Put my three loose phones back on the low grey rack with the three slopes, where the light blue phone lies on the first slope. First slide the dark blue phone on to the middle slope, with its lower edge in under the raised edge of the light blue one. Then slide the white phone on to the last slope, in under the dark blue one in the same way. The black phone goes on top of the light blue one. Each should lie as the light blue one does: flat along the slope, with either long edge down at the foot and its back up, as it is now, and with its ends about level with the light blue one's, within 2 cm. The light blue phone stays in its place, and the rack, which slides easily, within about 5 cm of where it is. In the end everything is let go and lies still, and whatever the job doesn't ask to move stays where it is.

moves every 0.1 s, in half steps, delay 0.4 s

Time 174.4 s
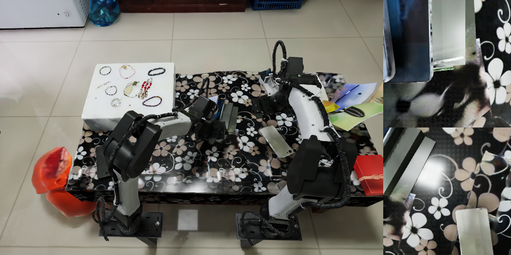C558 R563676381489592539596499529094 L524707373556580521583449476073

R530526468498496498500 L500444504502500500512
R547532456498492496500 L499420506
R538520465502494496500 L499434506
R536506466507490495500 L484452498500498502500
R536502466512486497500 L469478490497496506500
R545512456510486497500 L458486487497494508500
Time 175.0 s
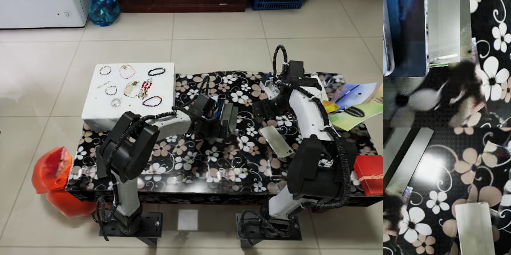C558 R567682376489594533596501529094 L524701373556580522583449476093

R553518454508486497500 L446494484501492510500
R547522454508484497500 L430506484503488512500
R545520454508482497500 L419526479502486516500
R541518459510482499500 L409536477502486518500
R538516463510484499500 L405538477502486518500
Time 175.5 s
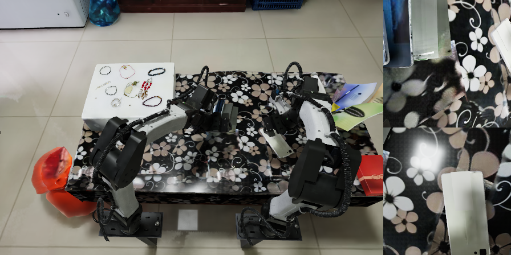C558 R576689368490595529595501531094 L522691372556579524582449475093

R536516464512484499500 L400534475504486520500
R522504479512486499500 L428526486504490516500
R513508488512486499500 L430528484504492516500
R508514497512488499500 L421532481502490518500
R509528493510490499500 L404538473502488520500
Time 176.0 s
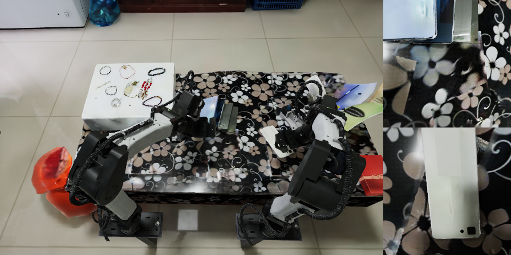C558 R587698357487596527593502536094 L506691366548582532588455483093

R507520495508494499500 L427528482502492516500
R502514504508494499500 L427528480502492516500
R499512510506496501500 L421532477500492518500
R497518508504496504500 L404538469498490520500
R495516505 L427532476496492519500
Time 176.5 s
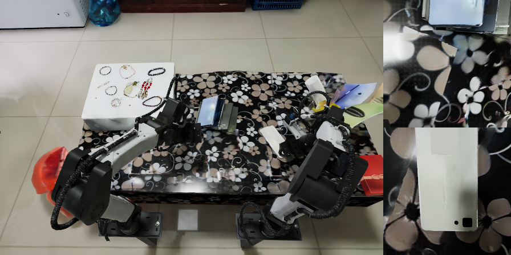C558 R589703353487595528592501540094 L494693363540583537591461488093

R492510501 L428532474496494519500
R494502501 L422536471494494519500
R494500501 L403540463494490521500
R492500499 L428534470494494517500
R492500499 L432534468492496517500
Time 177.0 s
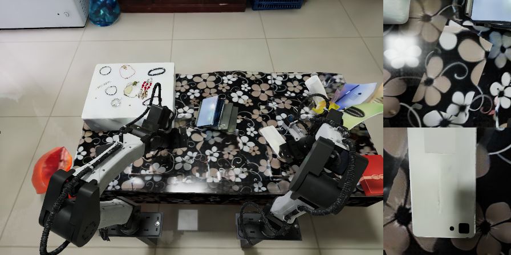C558 R590706354488595529591499541094 L481693360532585543594468494093

R492500499 L426538466490496517500
R492500499 L407540461488492520500
R492500499 L432536466490496517500
R494500499 L436534465490498517500
L429538462488498516500
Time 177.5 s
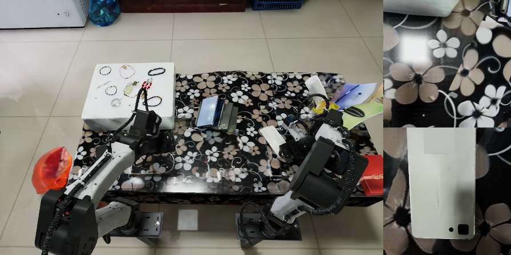C558 R590706355488595530591499541094 L466695356522586545597474502093

L410540456486494518500
L437536463487498514500
L443534460485502512500
L437536459485502512500
L418538455483496512500
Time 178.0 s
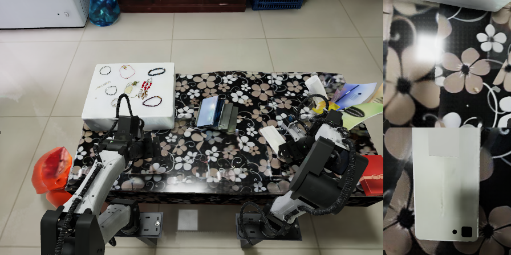C558 R589706355486594530591500542094 L453697352512588546598481510093

L447534462485502508500
L453534461485504506500
L449534460485504506500
L437536457484500504500
L458534465486504502500
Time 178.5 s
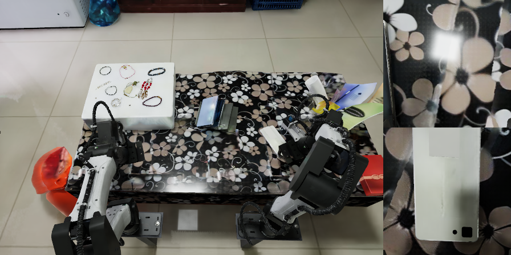C558 R589706355486594531591500542094 L435700347499590543597491521094

L472536469486508498500
L479536472485508496500
L479536474485506494500
L483532478487506493500
L488528483491508493500
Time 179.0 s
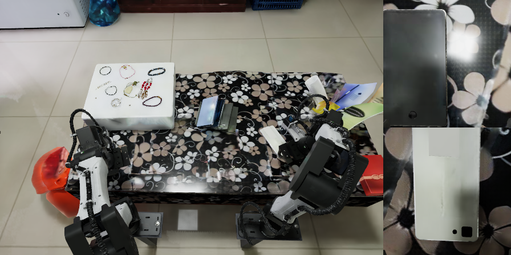C558 R589706355486594531591500542094 L423701343490591540597499525094

L492524487493506493500
L499520492495506493500
L500520496495506493500
L497520494495506493500
L493520495495504493500
